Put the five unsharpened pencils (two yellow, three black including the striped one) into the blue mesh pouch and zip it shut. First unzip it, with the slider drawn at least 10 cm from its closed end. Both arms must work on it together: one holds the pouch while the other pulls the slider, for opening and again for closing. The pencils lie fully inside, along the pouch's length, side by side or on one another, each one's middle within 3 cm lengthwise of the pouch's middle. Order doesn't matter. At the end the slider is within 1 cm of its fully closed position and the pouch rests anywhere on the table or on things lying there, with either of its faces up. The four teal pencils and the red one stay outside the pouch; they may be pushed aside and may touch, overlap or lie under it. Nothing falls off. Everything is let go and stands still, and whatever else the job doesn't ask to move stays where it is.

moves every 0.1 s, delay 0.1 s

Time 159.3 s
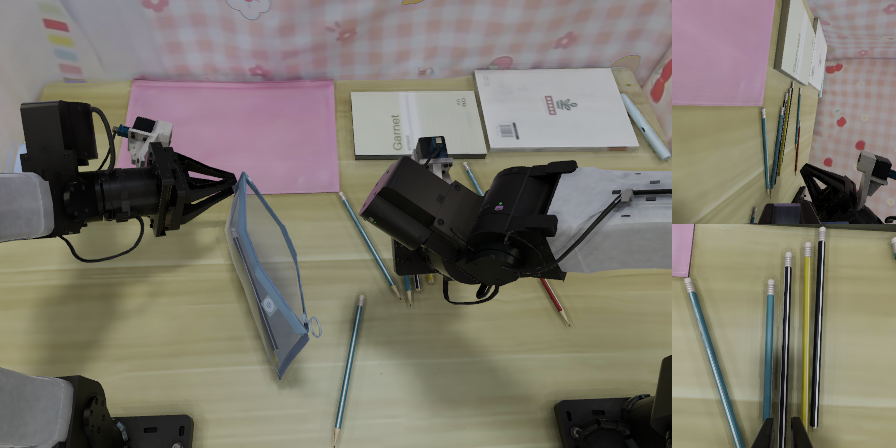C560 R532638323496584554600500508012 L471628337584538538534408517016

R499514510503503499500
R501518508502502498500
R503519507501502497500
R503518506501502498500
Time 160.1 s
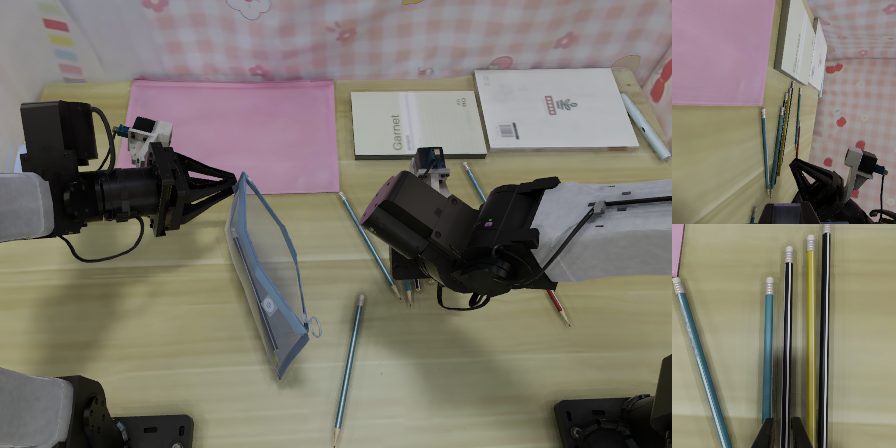C560 R531643324494583555600502508012 L471628337584538538534408517016

R503510506501502497500
R504509506501502497500
R504509505501502497500
R504507504501502497500
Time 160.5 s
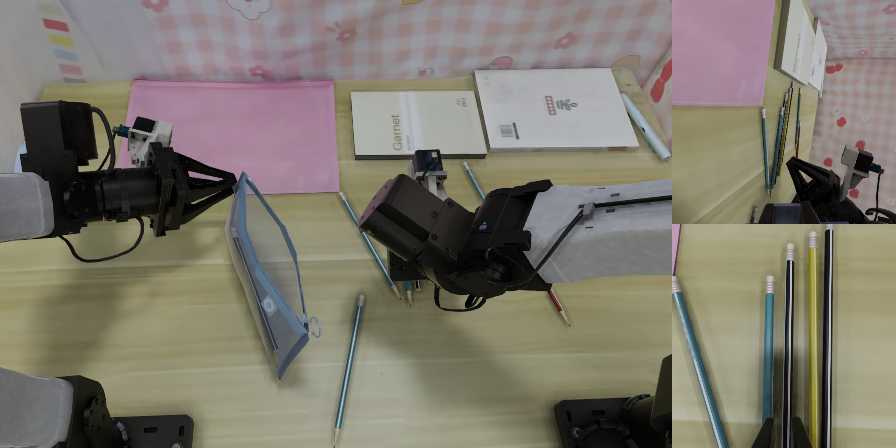C560 R530644325495583556600501507012 L471628337584538538534408517016

R504505504
R504505504
R503505503
R503505503
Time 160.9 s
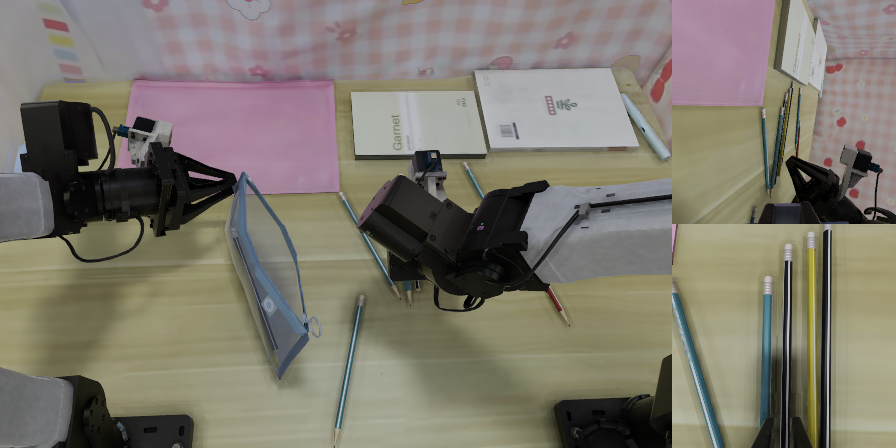C560 R531645325496583556600500507012 L471628337584538538534408517016

R504505503
R504505503
R503505503
R504505503
R504505503
R504505503
R504505503
R503505503
R503505502
R502503502
R501501502
R501501502
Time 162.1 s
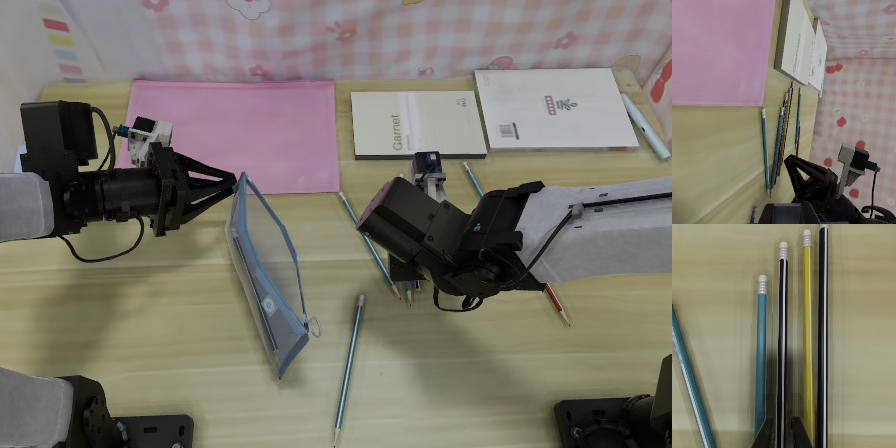C560 R531646326498583556600499506012 L471628337584538538534408517016

R501501502
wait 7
R499502499
R498505499
R498507498
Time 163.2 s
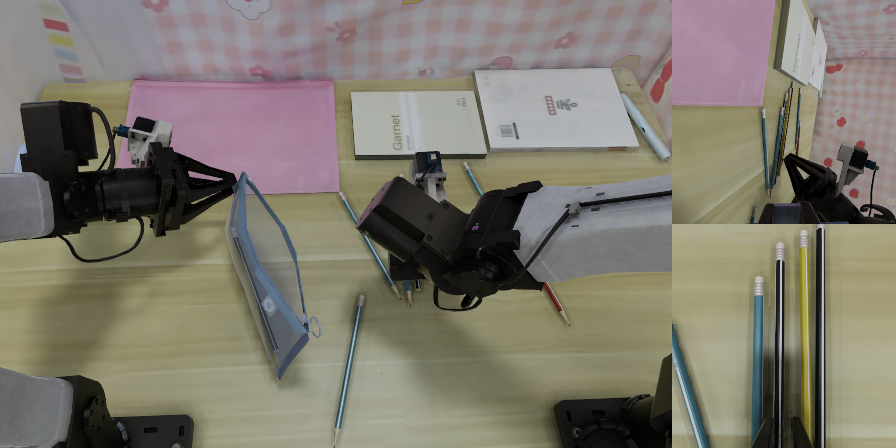C560 R532646326498582557600498506012 L471628337584538538534408517016

R498509498
R499509497
R500510497
R500509497
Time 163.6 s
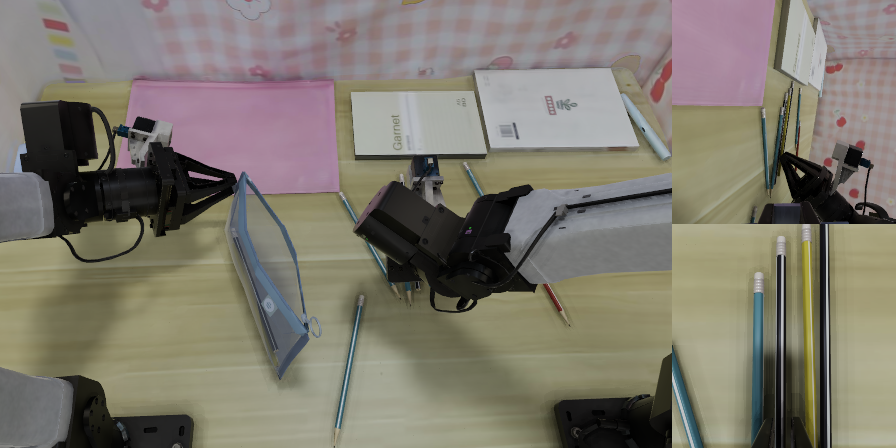C560 R531648326498582557600498505012 L471628337584538538534408517016

R500509497
R499509498
R499507498
R500506496
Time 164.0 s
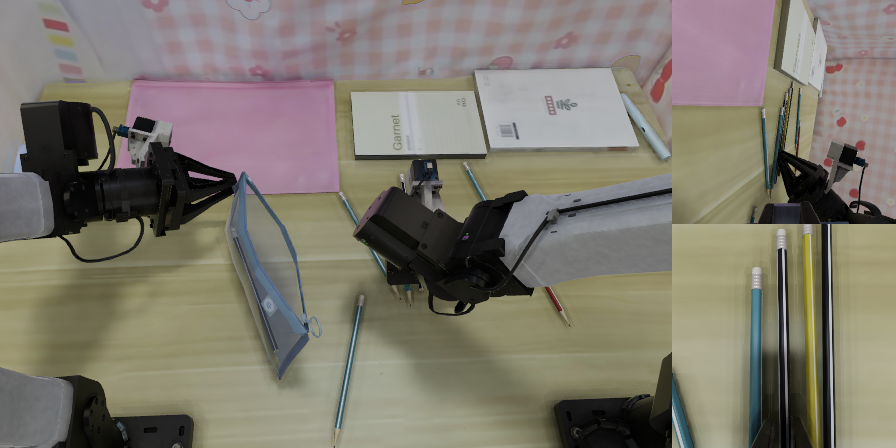C560 R531650327498582558600499505012 L471628337584538538534408517016

R500500500500500500500
R500500500
hold
hold
R500500499500500500488
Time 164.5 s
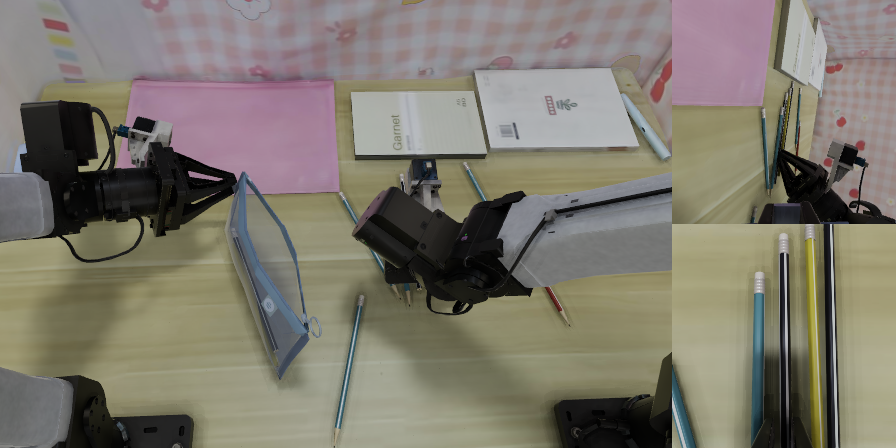C560 R531650327498581558600500505012 L471628337584538538534408517016

R500500499500500500488
R500500500500500500494
R500500499500500500494
R500500499500500500494
R501477501
R502453502
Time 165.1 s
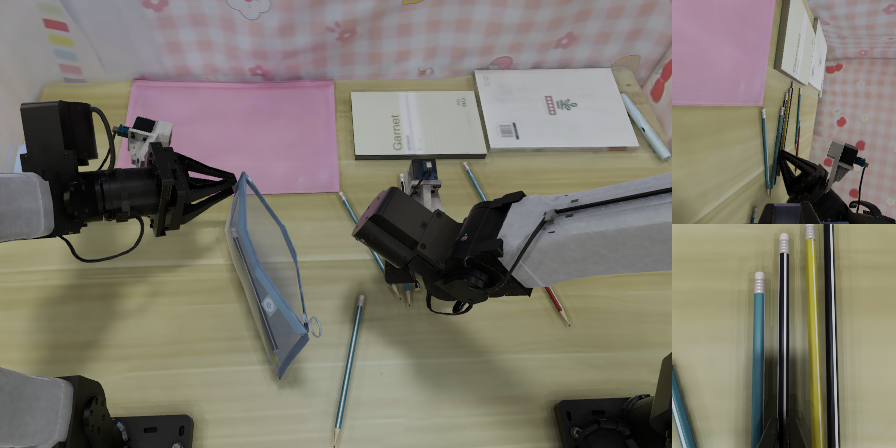C560 R531650327498582558600499505006 L471628337584538538534408517016

R498435495497497502494
R493426487494495505494
R490437469487490505494
R488451454480485504494
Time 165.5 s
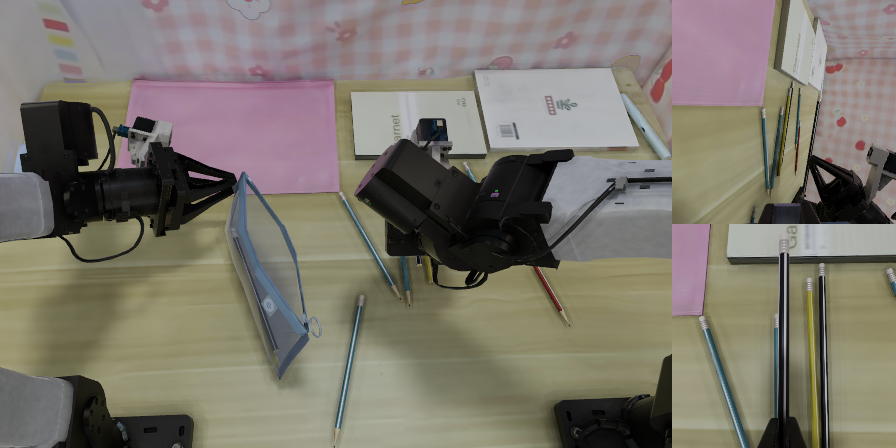C560 R528631328493581558600505505006 L471628337584538538534408517016

R486458442476482504494
R482457437474481505494
R481454435474480507494
R481453435474481508494
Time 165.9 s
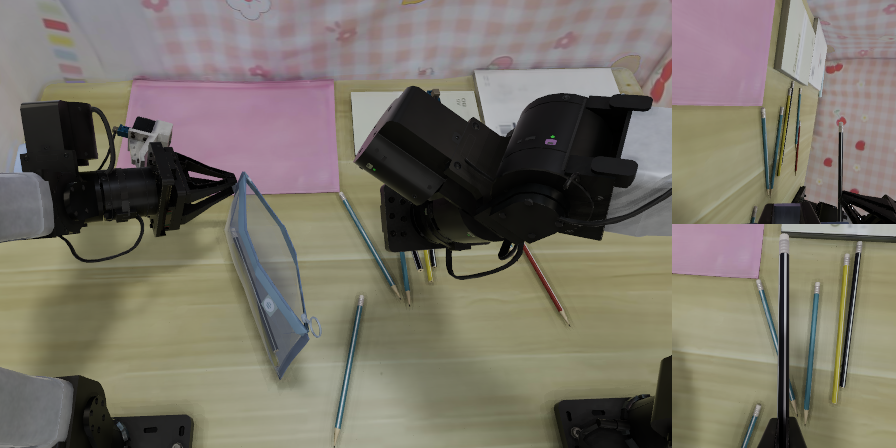C560 R521615314480590539597514519006 L471628337584538538534408517016

R483453434474481508494
R483452434474480508494
R483456437474480508494
R483464441473480507494
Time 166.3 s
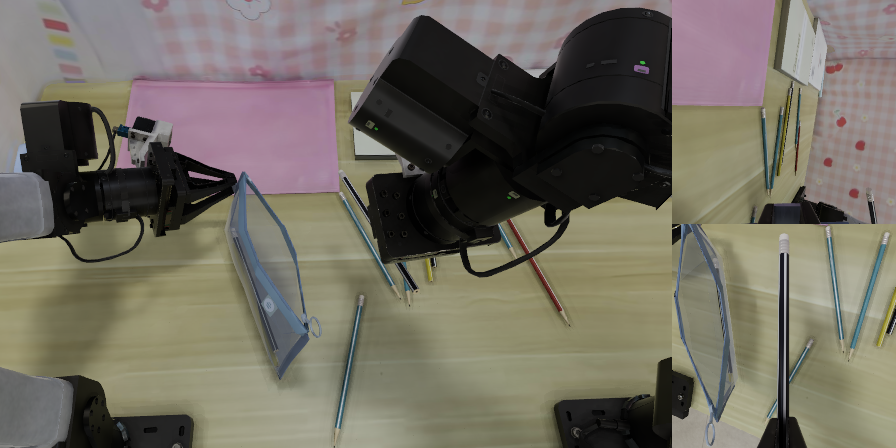C560 R513598300465592516591529530006 L471628337584538538534408517016

R484484454479484503494
R487497466485488501494
R489503475490492500494
R489500482493494501494
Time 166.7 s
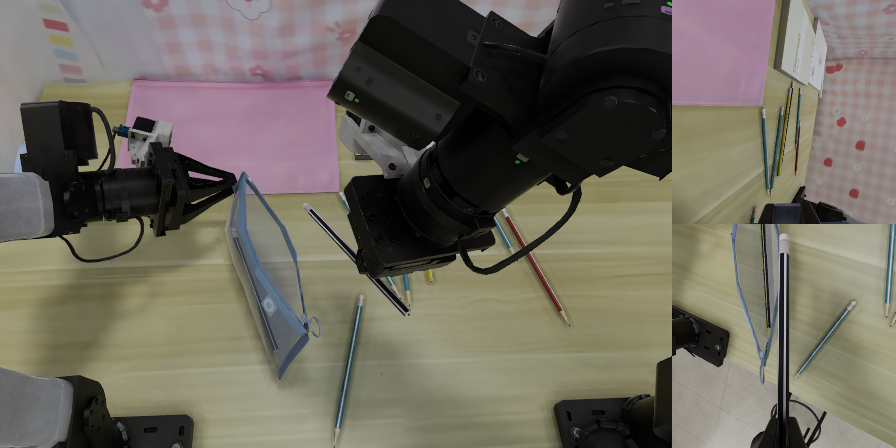C560 R509596292464593500588534533006 L471628337584538538534408517016

R489497485495495502494
R488495486495495502494
R488495487495496503494
R488496487496496503494
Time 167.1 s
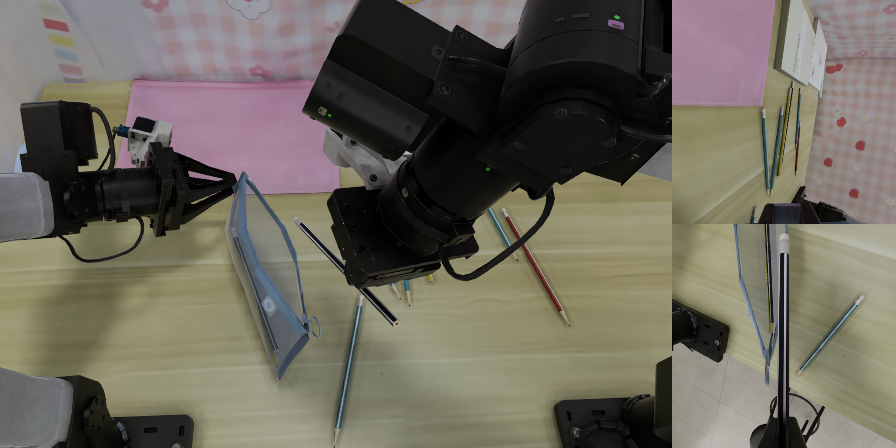C560 R506598291465593498588534534006 L471628337584538538534408517016

R491496487496496503494
R492494488496497503494
R493493489497497504494
R493492490497497504494
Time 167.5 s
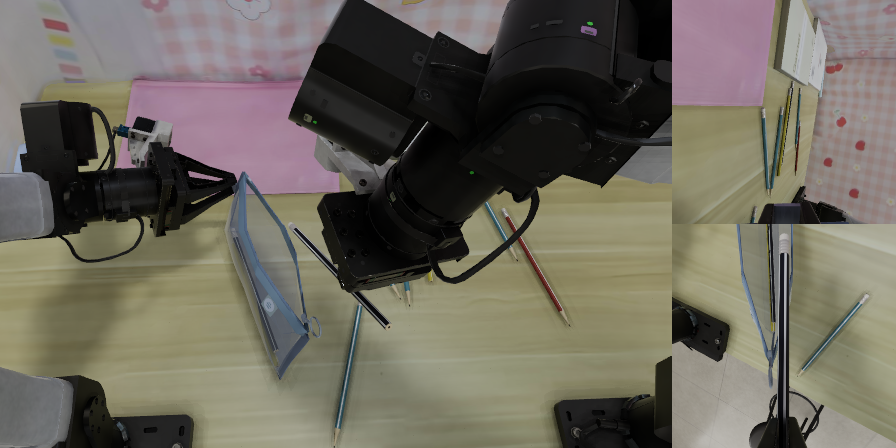C560 R506599291465594497588534534006 L471628337584538538534408517016

R494492489497497504494
R494492489497497504494
R494492489497497504494
R494492490497497504494
R494492490497497504494
R494492490497497504494
R494492490497497504494
R494492490497497504494
R495493491497497503494
R496495493498498502494
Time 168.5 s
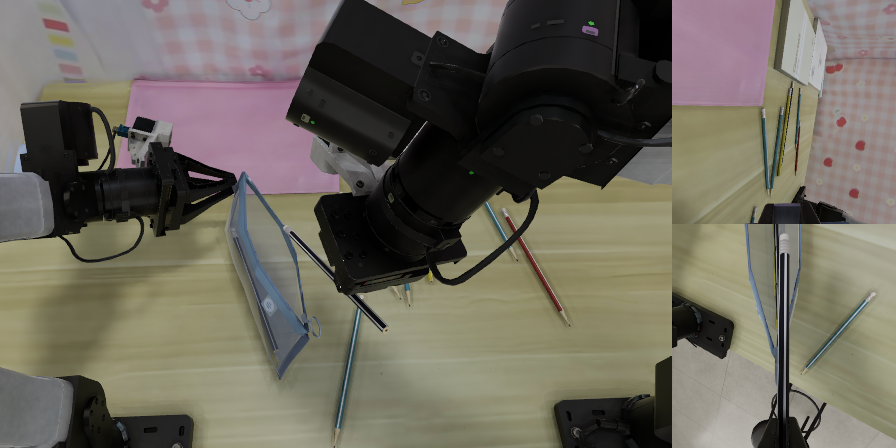C560 R504597289464593494586536535006 L471628337584538538534408517016

R498497496
R500499498
hold
hold
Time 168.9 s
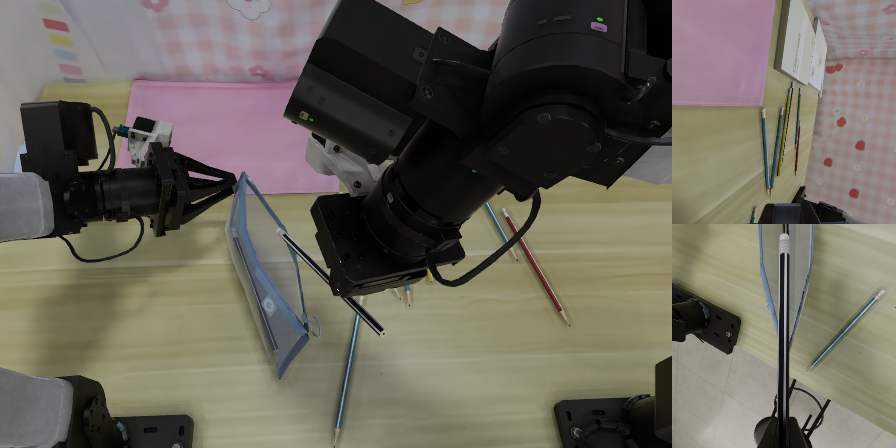C560 R504597288463592494586537536006 L471628337584538538534408517016

R493511505498499500494
R486522511497499499494
R480532517496498498494
R478537521496498498494
R479535522497498499494
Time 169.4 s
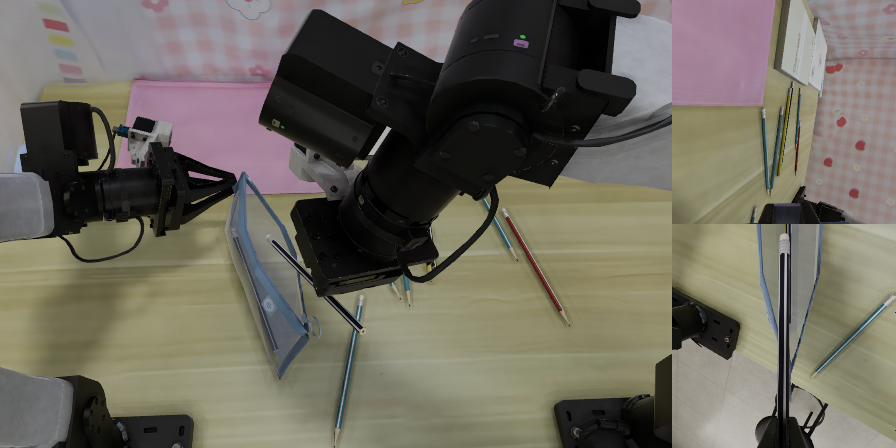C560 R499605292465593490587536534006 L471628337584538538534408517016

R479530521498497501494
R479525521500498502494
R480521520501498503494
R485513516502499503494
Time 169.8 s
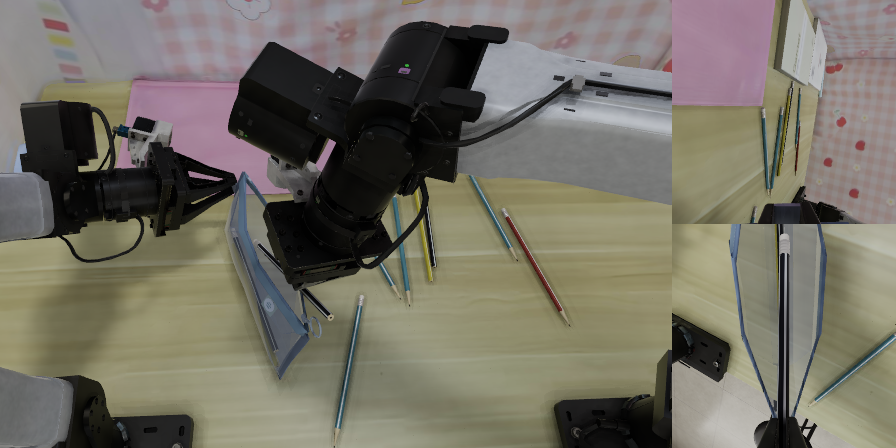C560 R493615297467593487587535534006 L471628337584538538534408517016

R487510514502499503494
R489509513502499503494
R490510513502500502494
R492511512
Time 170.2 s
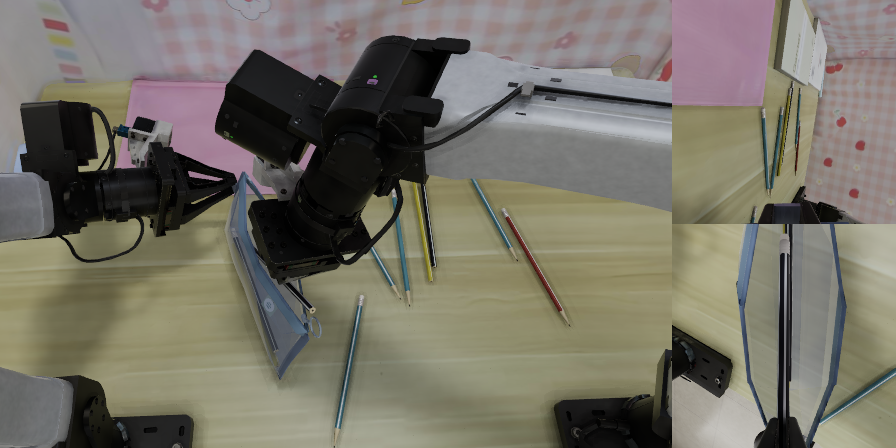C560 R489618300465593489586537535006 L471628337584538538534408517016

R495508510
R496507509503500501494
R496507508504501502494
R497509507505501502494
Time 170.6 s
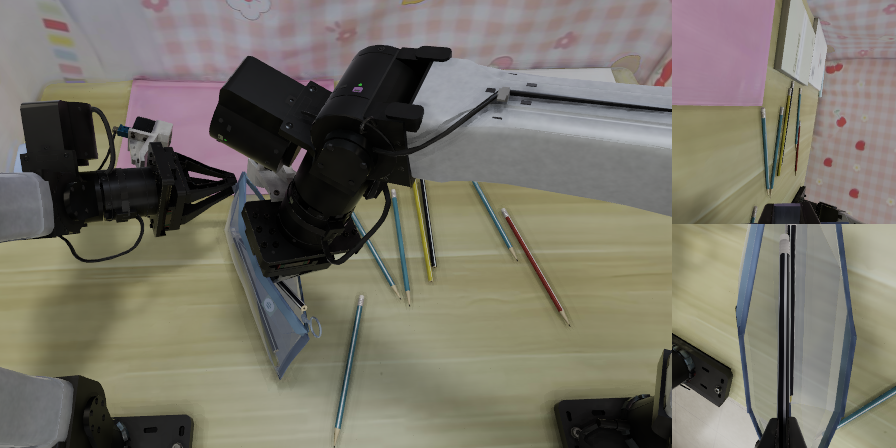C560 R487619301463592489585538535006 L471628337584538538534408517016

R498513506505502501494
R501513506505502500494
R501508505504502500494
R502504503503502500494
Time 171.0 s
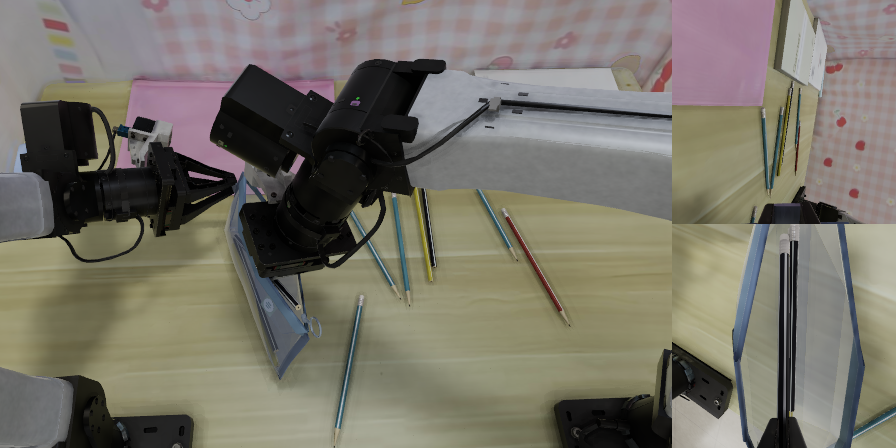C560 R486622303461592492585539535006 L471628337584538538534408517016

R503503502502501500514
R504503501502501499510
R505503501502501499507
R504502500
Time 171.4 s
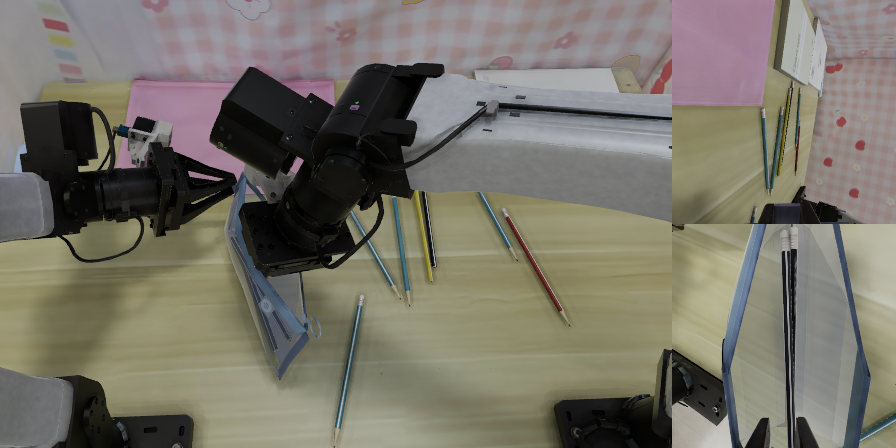C560 R485623303461592494585539535016 L471628337585538537534408517016

R504502499
R504502499
R504501499
R504501499
R504501499
R504501499
R504501499
R504501499
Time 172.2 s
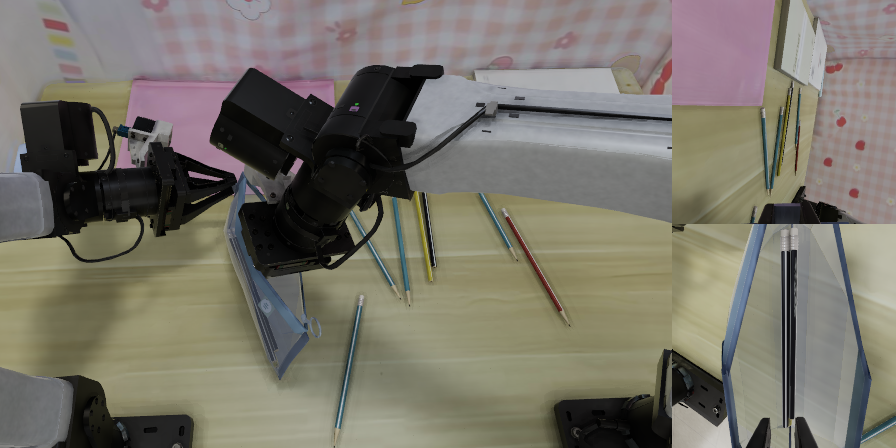C560 R485623303461592494586538535016 L471628337585538537534408517016

R503499500
R502497501
R502495501
R502496501
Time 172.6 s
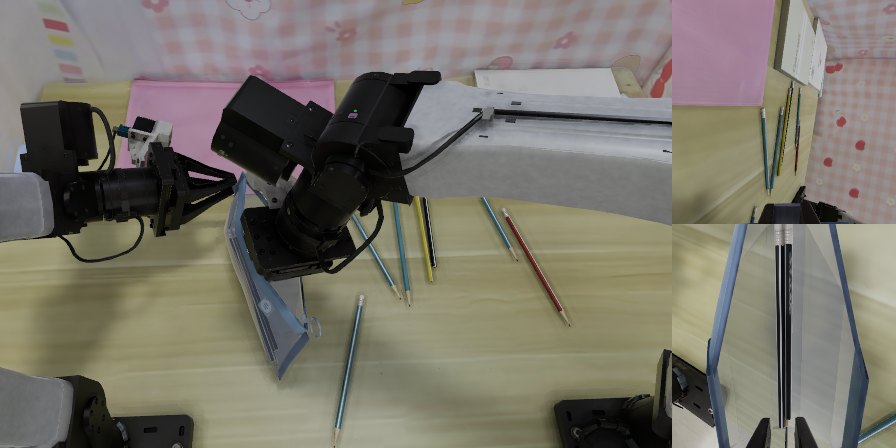C560 R486624303462592494586538535016 L471628337584538537534408517016

R502495501
R502495501
R502495501
R502495501
R502495501
R502495501
R501497501
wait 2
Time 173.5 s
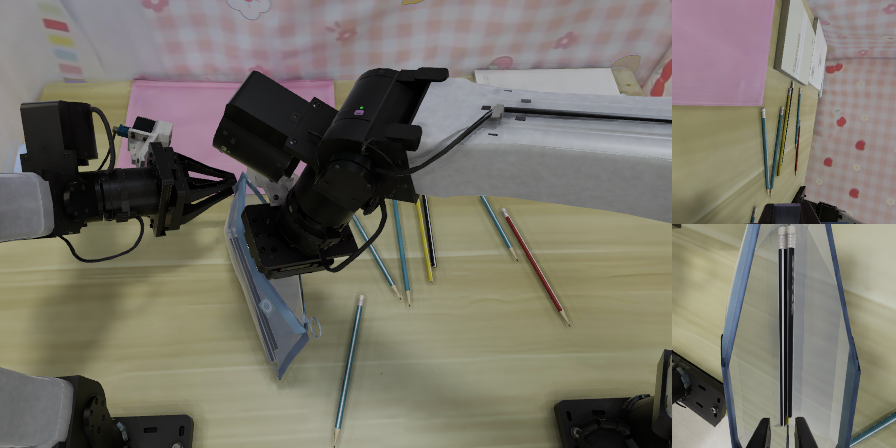C560 R486623303461592495585538535016 L471628337584538537534408517016

hold
R507485503
R513469506
R522463512502501499500
R527462517505502501500
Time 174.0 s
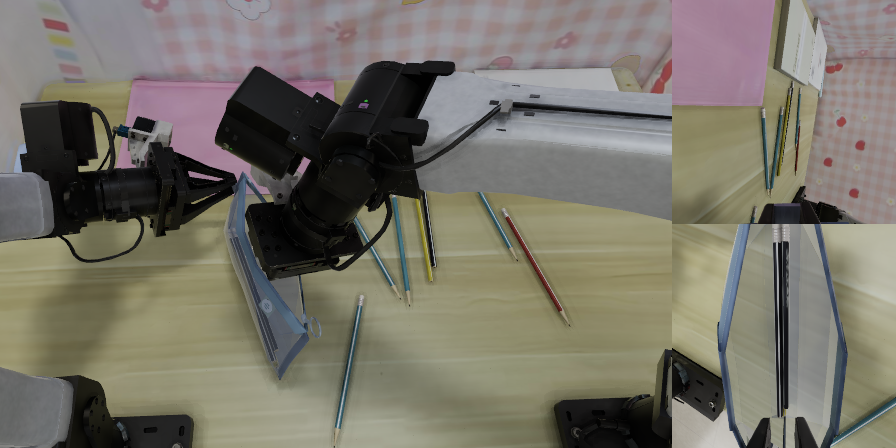C560 R488618303462592495586537535016 L471628337584538537534408517016

R535483521509505500500
R539503522511507498500
R540520523513508496500
R534523528515508497500
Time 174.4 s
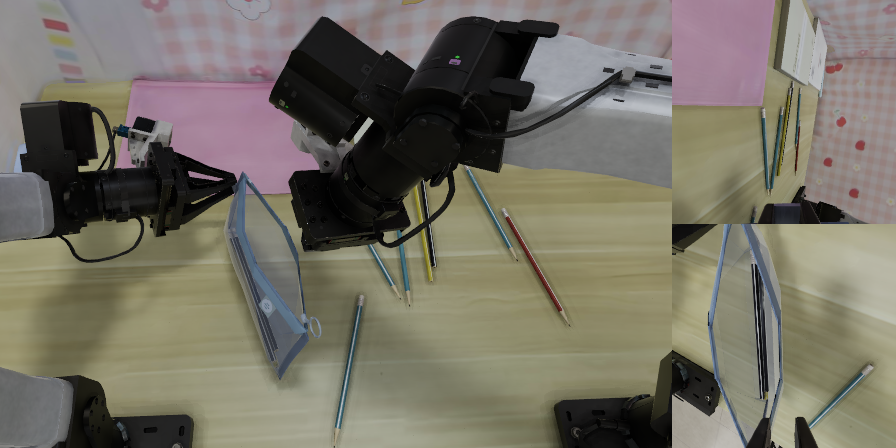C560 R499614307462592504588535533016 L471628337584538537534408517016

R530519532517508500500
R528515534518509502500
R516507528515506503500
R516507528515506502506
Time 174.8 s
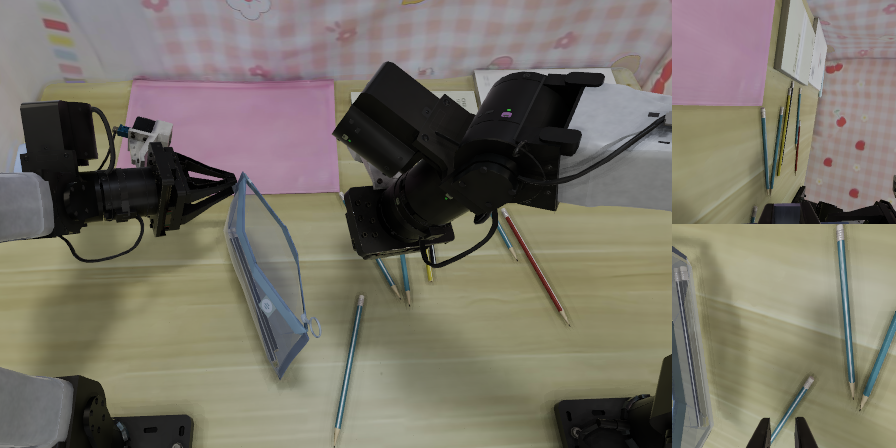C560 R512622313467592519592527529016 L471628337584538537534408517016

R518510529516507502506
R529516530517509501500
R521510526514507501500
R518508527515507501500
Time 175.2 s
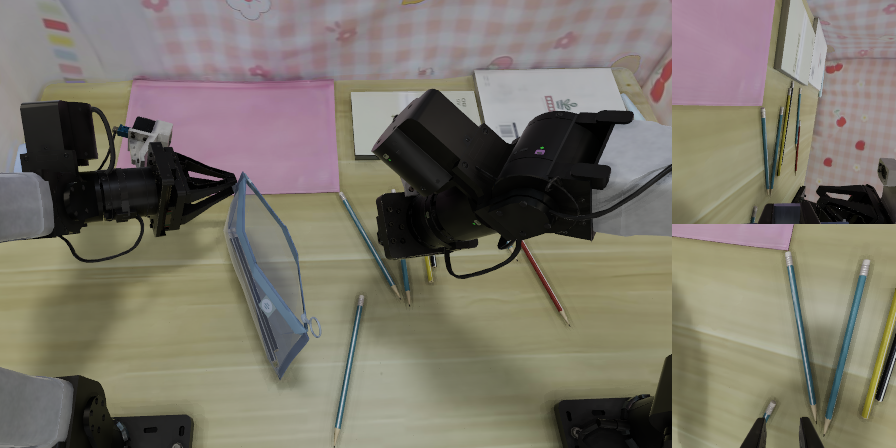C560 R522629318470589534594523524021 L471628337584538537534408517016

R518509529517507502500
R525515529517508501500
R521518526514507501500
R510515524512505502500
